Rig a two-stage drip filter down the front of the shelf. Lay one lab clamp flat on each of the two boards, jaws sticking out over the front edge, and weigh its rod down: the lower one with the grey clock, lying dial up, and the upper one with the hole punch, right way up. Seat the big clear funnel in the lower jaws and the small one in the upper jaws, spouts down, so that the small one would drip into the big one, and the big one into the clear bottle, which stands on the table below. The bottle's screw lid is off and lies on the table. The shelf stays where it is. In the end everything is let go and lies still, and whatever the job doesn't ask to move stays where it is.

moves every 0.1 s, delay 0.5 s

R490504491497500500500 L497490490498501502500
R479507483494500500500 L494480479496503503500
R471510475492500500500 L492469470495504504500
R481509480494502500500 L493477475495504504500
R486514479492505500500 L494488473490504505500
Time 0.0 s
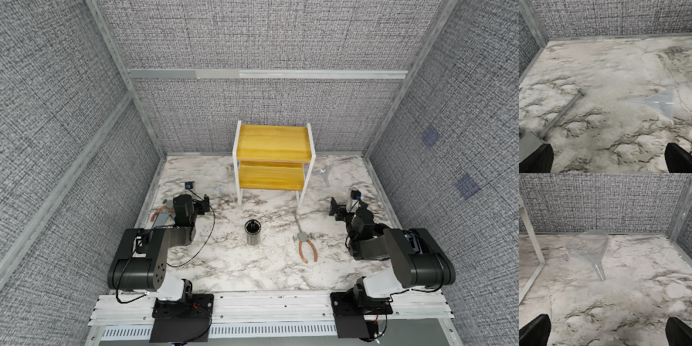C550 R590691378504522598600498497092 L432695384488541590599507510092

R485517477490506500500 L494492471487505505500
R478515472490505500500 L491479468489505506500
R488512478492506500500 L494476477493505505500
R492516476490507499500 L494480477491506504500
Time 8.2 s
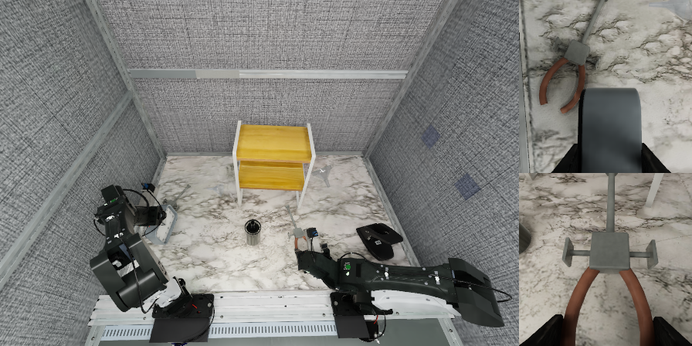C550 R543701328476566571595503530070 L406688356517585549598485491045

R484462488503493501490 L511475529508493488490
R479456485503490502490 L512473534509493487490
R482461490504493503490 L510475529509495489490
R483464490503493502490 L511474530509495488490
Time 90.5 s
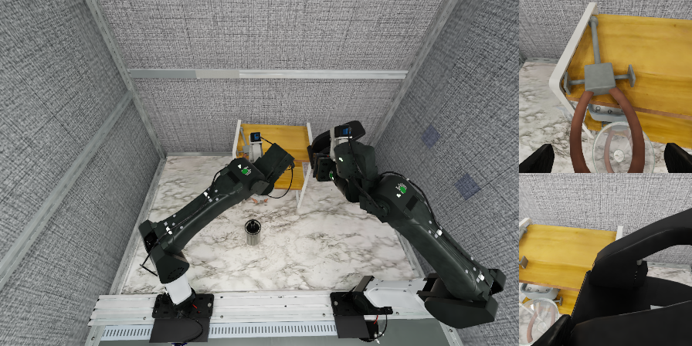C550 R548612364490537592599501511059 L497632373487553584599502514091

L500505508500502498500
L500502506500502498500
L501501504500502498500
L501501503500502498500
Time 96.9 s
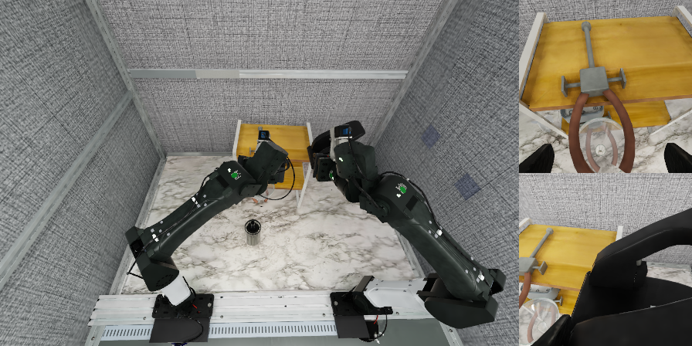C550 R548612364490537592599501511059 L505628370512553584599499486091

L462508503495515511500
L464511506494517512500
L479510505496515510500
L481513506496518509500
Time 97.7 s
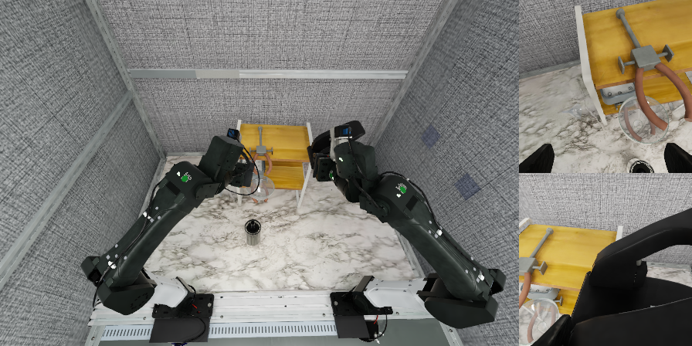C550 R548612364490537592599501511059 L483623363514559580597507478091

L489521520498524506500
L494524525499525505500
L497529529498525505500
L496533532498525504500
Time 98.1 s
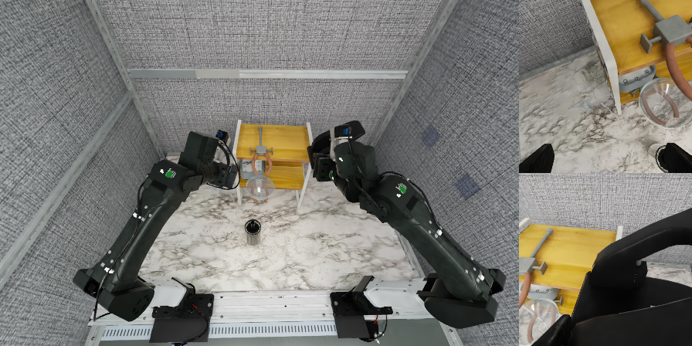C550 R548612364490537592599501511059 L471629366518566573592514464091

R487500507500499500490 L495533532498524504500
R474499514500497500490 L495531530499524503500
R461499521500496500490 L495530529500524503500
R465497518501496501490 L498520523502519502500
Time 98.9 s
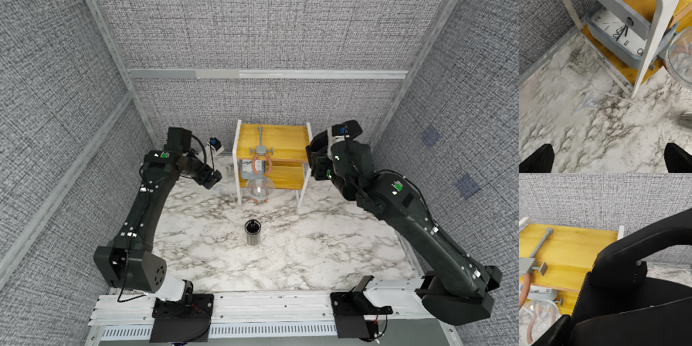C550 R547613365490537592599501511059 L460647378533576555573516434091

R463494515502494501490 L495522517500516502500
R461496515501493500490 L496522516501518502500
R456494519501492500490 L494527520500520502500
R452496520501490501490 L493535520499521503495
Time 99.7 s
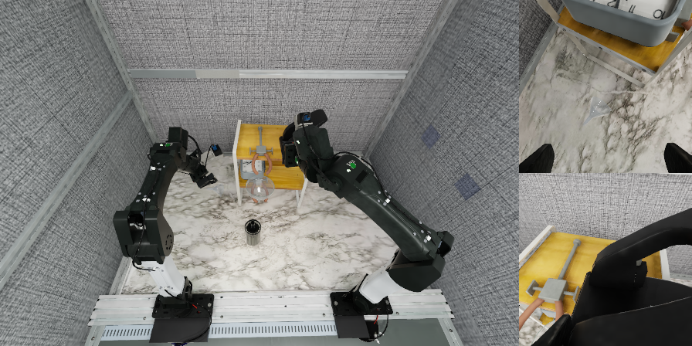C550 R526614379485537591599500517059 L454664390543581540546519413091

R467500512500489501490 L497532512500520503500
R466499514501488502490 L496535511499520503494
R469501512501488501490 L495534509499519503494
R471499513501489502490 L495533509499519503500
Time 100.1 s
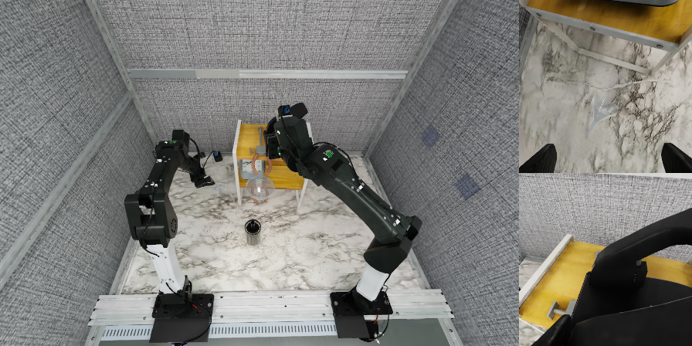C550 R513614387479537590597500522059 L452675395544584530528519406087

R478497509501491502490 L495526505499514501500
R486495504501493502490 L495523502498512501500
R493494499501494501490 L494520501498510501500
R495492498501495501490 L495521503498509501500
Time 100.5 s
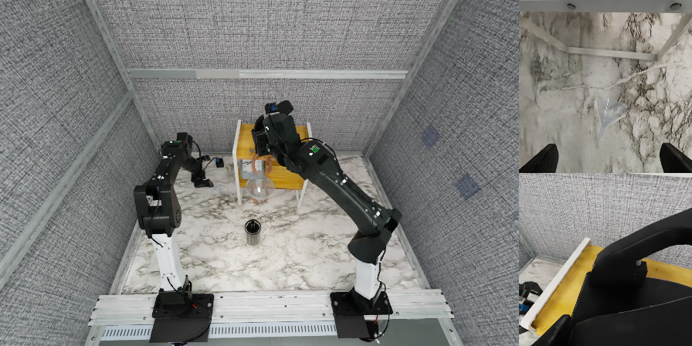C550 R504616392472538588595501530059 L451685400545586523508522403083

R495492498501496501490 L495522502497508501500
R496492498501496502490 L495521501496507501500
R496495498501497501490 L495519500496506501500
R496499499 L495518499496506501500
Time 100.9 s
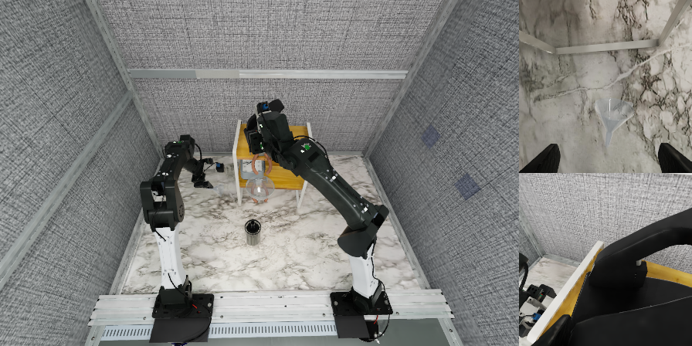C550 R499618395467538587594501535059 L451692403545587518494523403082

R497499499 L496518498496506501500
R498499500 L496518499496505500500
L497516498495504500500
L497513497495502499500
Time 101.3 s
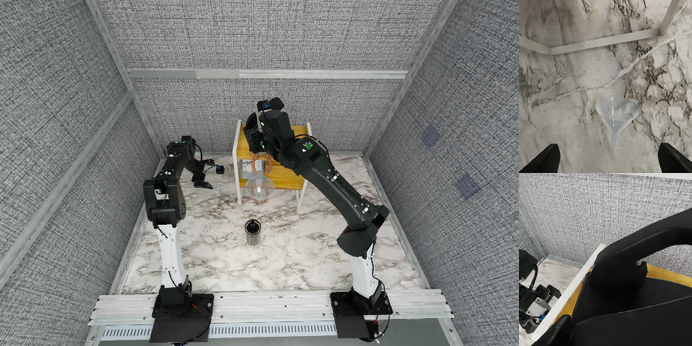C550 R498616395465537586593501537059 L450695405544588516486524404082

L497511496495501499500
L498510495495501499500
L498510495495501499500
L498510495495501499500
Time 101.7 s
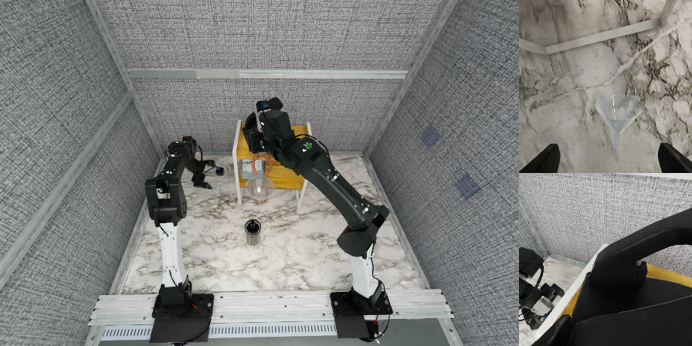C550 R498616395464537586592501538059 L449698406543589514481525405082

L498509495496500499500
L498506496497500499500
L499502498
hold
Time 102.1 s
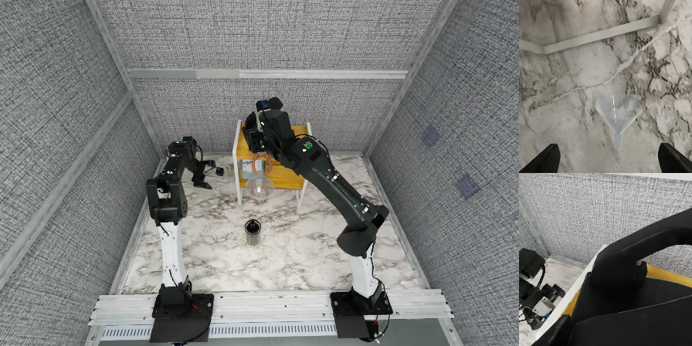C550 R498616395464537586592502538059 L449698406543589514480524405082

hold
hold
L501498501
L501499501
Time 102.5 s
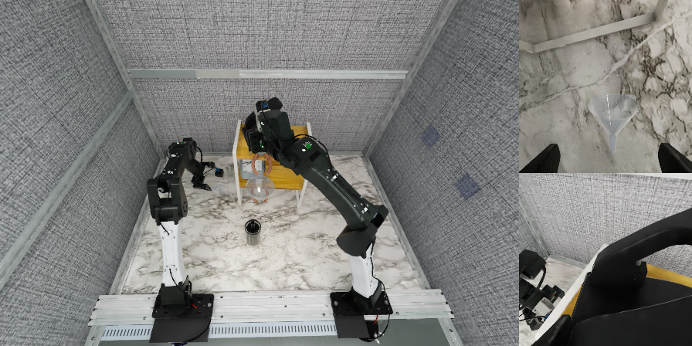C550 R498616395464537586592501538059 L448700405543590510480521404082

L501499501
L501499501
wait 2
R500501502501503501490 L503504501
R499503504502506501490 L506509500500500501500
R499505507503509502490 L508514500499500502500
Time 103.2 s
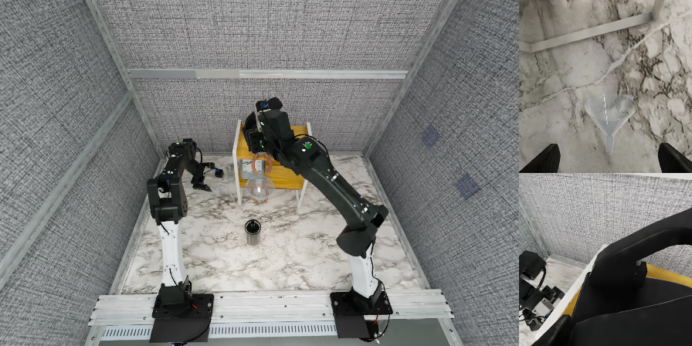C550 R498616395464537586592501538059 L448701404544590509480520404082

R498507509504510502490 L510519498498499503500
R496512509503510502490 L510520498498499503500
R496517510502510501490 L511522497498499504500
R496519508501508500490 L509519499498499504500
R497520507500506500490 L507517500499499504500
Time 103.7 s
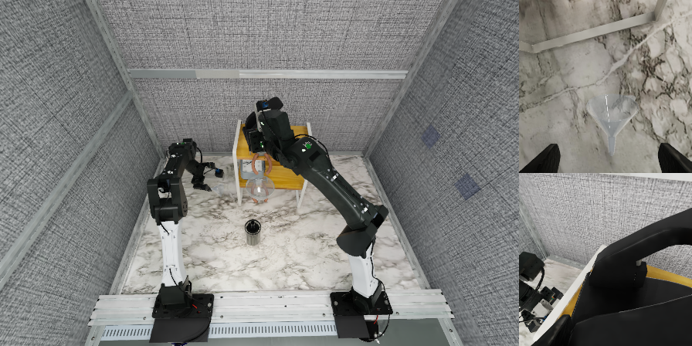C550 R498616396466536587593501536059 L449702405544589510480521404082

R499520505500504500490 L507516500499499504500
R499519503499503500490 L507518499499499504500
R501515500 L507518498498499503500
R503507498 L507517499499499503500
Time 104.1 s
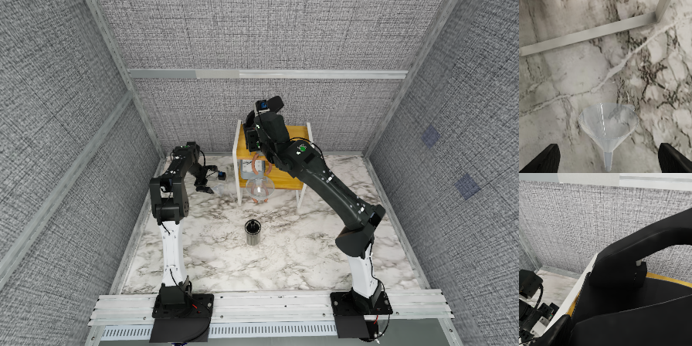C550 R497615397472531591596502529059 L451706404543590509479519404082

R503500497502502503490 L505514499499499503500
R505498496502502503490 L505515498498499503500
R506495495502502503490 L505515498498499503500
R508495493501502502490 L505515497498499503500
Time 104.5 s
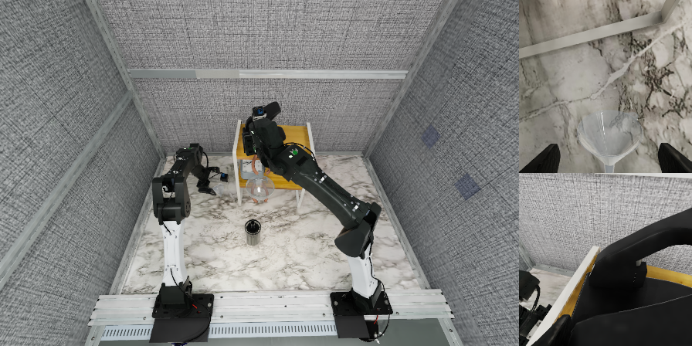C550 R496622399475532591596500527059 L453709405543590509479519404082

R508498492 L504513497498499503500
R508500492 L503511497498499503500
R508500492 L502509497498499503500
R508500492 L502509497498499503500
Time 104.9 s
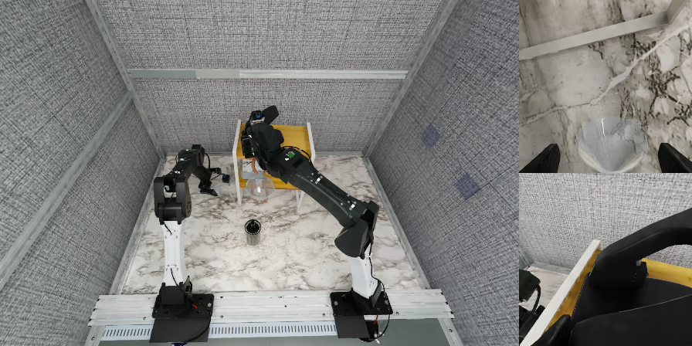C550 R495626400475532591596500526059 L454711405542590510479520404082

R508500492 L502509497498499503500
R508500492 L502508497
R508500492 L500506498
R508500492 L499503499
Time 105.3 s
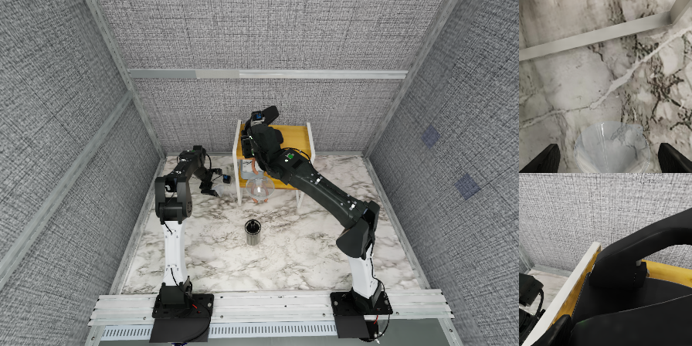C550 R495626401475530592597501526059 L455712405542590509480520404082

R507500493
R505501495
R504500497
R503500498
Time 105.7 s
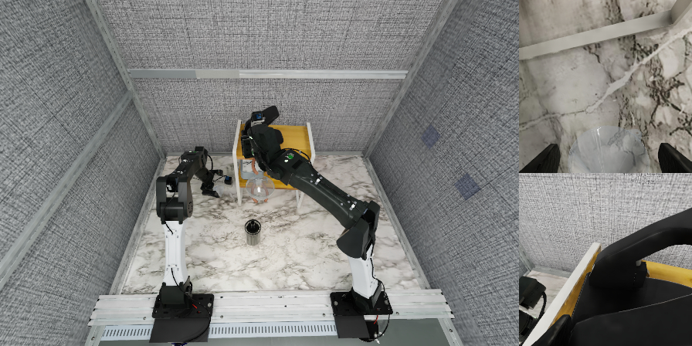C550 R495626401475530592597502526059 L456714404540591508480518404082

R502500499
hold
hold
hold
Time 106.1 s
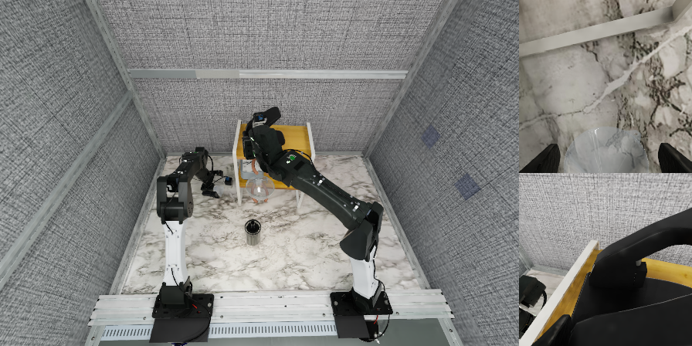C550 R496626399475530592597502525059 L456715404540591508480517404082

R500500500500500500519 L500498500500500499460
R500500500500500500519 L500498500500500499460
R500501500500500500517 L500499500500500499460
R495518502496498496500 L501498500500500499460
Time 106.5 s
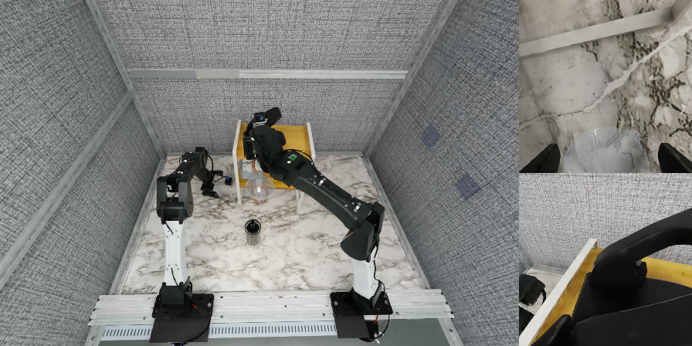C550 R497626399476531592597502525059 L456715404540591508480517404082

R489536505492497492500 L501499500500501499460
R488539506492497492500 L501499500500501499460
R490536498492497492500 L495485498
R493531489493497493500 L490471497500500499490
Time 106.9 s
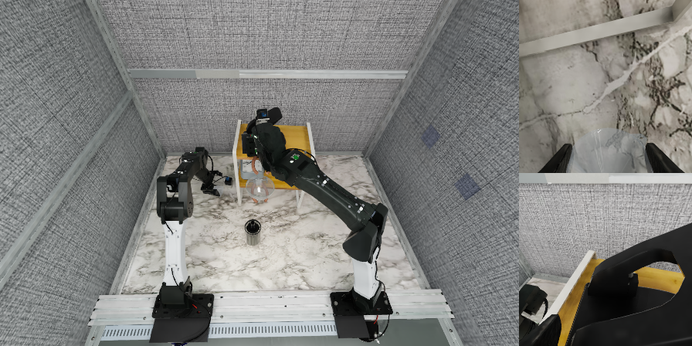C550 R499619398476524594597505523076 L456715404540591508480517404060

R497522485495498495500 L489467497
R502512479496498497500 L489457496503496498490
R508497475 L491449492505493496490
R512490477 L495450492506493496490
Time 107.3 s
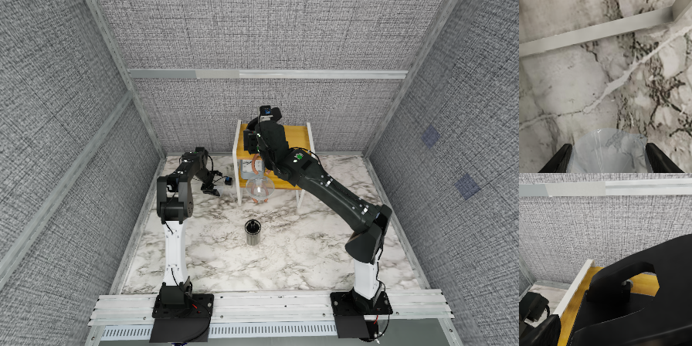C550 R499617398477523595597506523076 L456715404540591508480517404060

R513486469 L501445490508490493490
R514487463 L504448489508486491490
R514490464499503501500 L505455489507486491490
R519492461499502501500 L505451495510484491490
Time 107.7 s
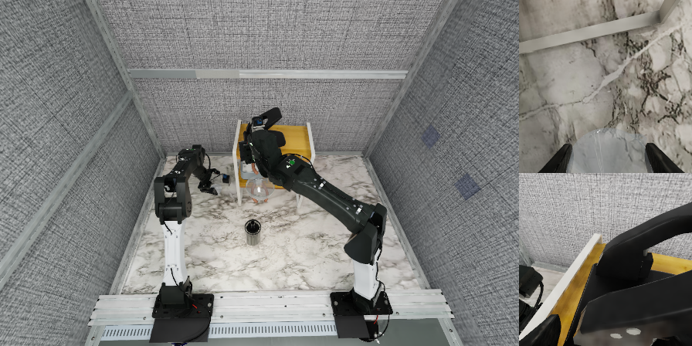C550 R496627396476530592597500526076 L453711403540591506481515403060

R525497461499501502500 L505450497511483491490
R527501462 L505451496511483491490
R528502462501499503500 L506449497511483490490
R528505463502498504500 L506449497512483490490
